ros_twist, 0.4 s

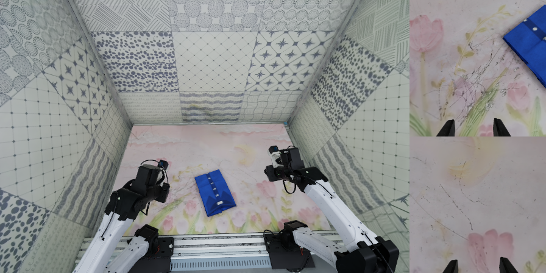R 275 -256 170, 54 10 -84, 18 -98 0, 35. L 194 237 207, 53 -19 -83, -34 -94 0, 35. Camera -97 77 890, 64 -3 -77, -3 -100 1

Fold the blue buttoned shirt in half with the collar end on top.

finished: true
